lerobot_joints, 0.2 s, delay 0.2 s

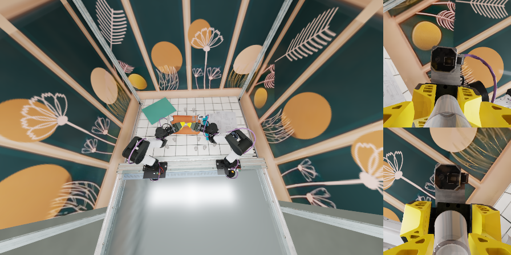R joints 38 93 30 77 -38 66, 262 10 240, 26 95 20, 58 1 -82, 25. L joints -27 85 22 80 39 -74, 268 49 243, 37 -90 22, -50 1 87, 51. Camera -167 -11 946, 49 0 -87, -3 -100 -2
{"right_j1.pos": 38.2, "right_j2.pos": 92.7, "right_j3.pos": 30.5, "right_j4.pos": 77.1, "right_j5.pos": -37.9, "right_j6.pos": 65.9, "right_grip.pos": 27, "left_j1.pos": -26.9, "left_j2.pos": 85.2, "left_j3.pos": 22.0, "left_j4.pos": 80.0, "left_j5.pos": 39.1, "left_j6.pos": -73.6, "left_grip.pos": 55}

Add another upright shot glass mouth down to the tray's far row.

{"right_j1.pos": 29.4, "right_j2.pos": 86.8, "right_j3.pos": 37.3, "right_j4.pos": 50.8, "right_j5.pos": -50.3, "right_j6.pos": 49.0, "right_grip.pos": 12, "left_j1.pos": -19.9, "left_j2.pos": 69.2, "left_j3.pos": 23.4, "left_j4.pos": 48.7, "left_j5.pos": 47.4, "left_j6.pos": -58.5, "left_grip.pos": 56}
